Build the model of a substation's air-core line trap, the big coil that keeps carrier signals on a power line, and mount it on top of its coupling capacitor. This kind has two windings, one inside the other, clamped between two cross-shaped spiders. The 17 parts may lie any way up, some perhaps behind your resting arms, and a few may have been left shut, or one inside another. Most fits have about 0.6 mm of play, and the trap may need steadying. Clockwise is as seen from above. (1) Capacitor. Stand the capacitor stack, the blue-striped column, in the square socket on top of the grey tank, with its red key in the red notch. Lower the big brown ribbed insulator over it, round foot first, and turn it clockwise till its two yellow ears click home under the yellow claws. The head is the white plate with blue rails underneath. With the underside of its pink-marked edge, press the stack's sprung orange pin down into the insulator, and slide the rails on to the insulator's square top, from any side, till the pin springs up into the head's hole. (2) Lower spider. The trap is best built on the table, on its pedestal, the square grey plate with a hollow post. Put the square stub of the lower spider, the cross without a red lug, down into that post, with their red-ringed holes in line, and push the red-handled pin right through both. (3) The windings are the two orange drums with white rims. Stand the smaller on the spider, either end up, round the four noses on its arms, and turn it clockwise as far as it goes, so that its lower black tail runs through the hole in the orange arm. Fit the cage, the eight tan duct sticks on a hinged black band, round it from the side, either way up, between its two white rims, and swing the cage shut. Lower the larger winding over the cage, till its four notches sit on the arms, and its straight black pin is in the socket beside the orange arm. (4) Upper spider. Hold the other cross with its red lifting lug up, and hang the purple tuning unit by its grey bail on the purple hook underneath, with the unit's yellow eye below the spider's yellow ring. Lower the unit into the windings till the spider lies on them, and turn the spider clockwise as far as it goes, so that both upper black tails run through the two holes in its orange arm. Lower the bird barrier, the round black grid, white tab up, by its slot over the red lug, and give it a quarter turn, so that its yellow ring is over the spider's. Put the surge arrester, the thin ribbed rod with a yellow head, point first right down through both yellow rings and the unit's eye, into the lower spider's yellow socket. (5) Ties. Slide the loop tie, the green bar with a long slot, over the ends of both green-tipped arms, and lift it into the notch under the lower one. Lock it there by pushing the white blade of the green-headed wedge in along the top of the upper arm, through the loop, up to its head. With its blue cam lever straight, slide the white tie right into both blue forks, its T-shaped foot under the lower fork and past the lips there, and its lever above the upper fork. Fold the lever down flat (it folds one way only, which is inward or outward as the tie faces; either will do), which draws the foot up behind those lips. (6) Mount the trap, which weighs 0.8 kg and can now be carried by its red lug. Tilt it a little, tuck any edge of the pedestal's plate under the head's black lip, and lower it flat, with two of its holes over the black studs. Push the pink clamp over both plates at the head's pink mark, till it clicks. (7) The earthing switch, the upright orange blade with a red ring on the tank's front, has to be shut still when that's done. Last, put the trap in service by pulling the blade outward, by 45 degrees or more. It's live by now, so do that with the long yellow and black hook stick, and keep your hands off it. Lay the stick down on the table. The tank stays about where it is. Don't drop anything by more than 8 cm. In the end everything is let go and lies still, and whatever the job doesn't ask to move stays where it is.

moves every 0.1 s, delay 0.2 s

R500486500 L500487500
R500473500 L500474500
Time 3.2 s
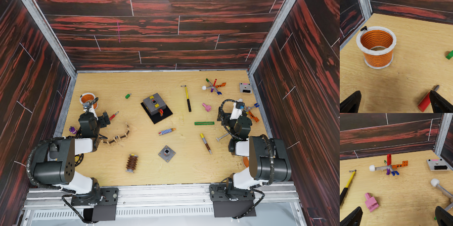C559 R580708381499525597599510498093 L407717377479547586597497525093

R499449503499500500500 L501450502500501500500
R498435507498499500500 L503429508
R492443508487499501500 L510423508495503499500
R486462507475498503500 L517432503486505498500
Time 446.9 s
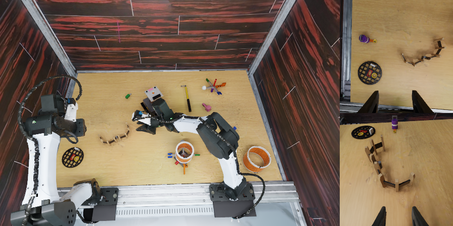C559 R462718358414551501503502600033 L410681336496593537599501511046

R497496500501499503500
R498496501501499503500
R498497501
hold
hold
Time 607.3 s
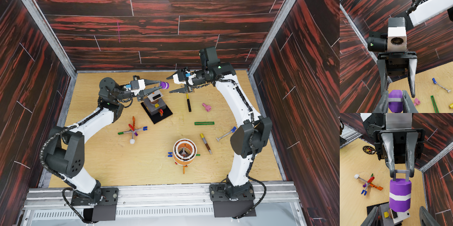C559 R501655375406534495479455587052 L495647370598485514520549415021

R497497500502504498500 L500504502
R497497500502504498500 L501504502
R497498501502504498500 L501504501
R499498501502505498500 L501504502
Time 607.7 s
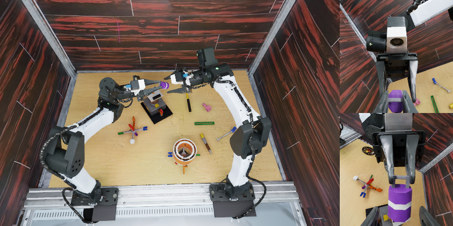C559 R499655375406534495479454587052 L495647370598485514520549415021

R498498501503504498500 L500504502
R497498501503504498500 L500504502
R498496501503504498500 L501504502
R497497501502504498500 L501504502
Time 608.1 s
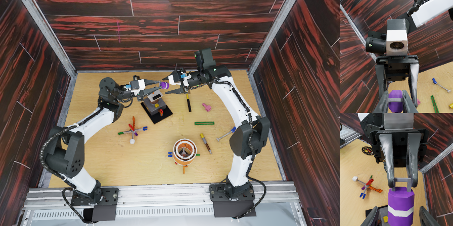C559 R497657375406534495479455587052 L495647370598485514520549415021

R497498502502505498500 L501504502
R497499502502505498500 L500504502
R498499502502504498500 L500504502
R500497502502504498500 L501504502
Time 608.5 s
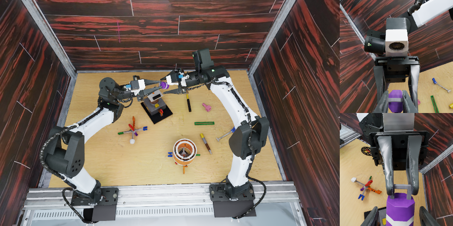C559 R495657375406534495479454587052 L495647370598485514520549415021

R502496502503504499500 L501504501
R503496503503504499500 L501504501
R503496502502504499500 L500504502
R503496502502504498500 L500504502
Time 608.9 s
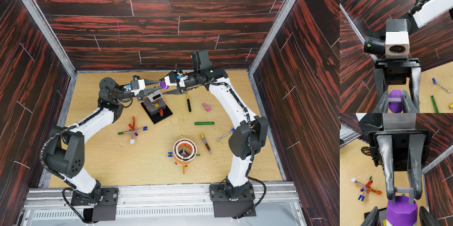C559 R494657375406534495479454587052 L495647370598485514520549415021

R503496501502504498500 L501504502
R503496501502504498500 L501504501
R503496501502504498500 L501504501
R503496501502504498500 L500504502
R503496501502504498500 L500504502
R503495500502503499500 L500504502
R502495500502502500500 L501504501
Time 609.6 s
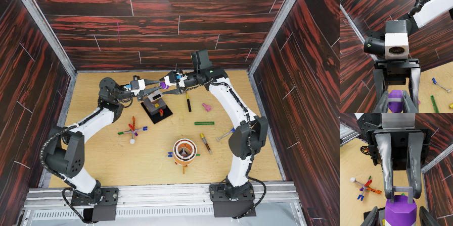C559 R494658375406535497480454587052 L495647370598485514520549415021

R501496500 L501504501
L501504501
L500504502
L500504502
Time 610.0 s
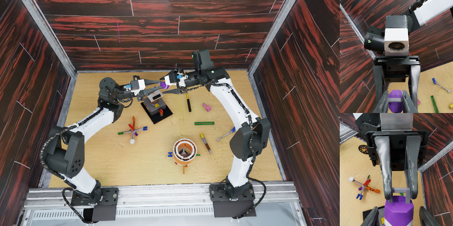C559 R495656375406535499481453586052 L495647370598485514520549415021

L500504502
L501504501
L501504501
L501503501
L500503501
